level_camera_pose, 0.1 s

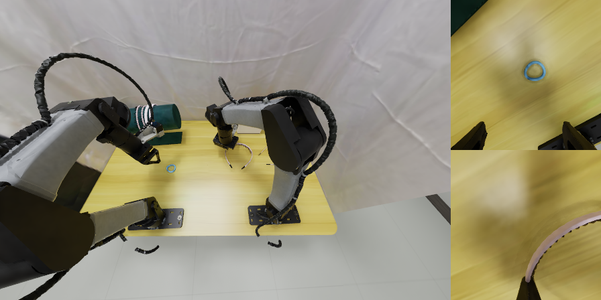R 13 525 359, 7 99 11, 90 -2 -44, 2. L -290 434 256, 11 99 13, 85 -2 -53, 75. Camera 569, 1 83 55, 100 -1 0
R503631340507599511590498456002 L427609314511599513585498447075

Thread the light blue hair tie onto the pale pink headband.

R513630347514599509563498422000 L429621313508599508574499433075
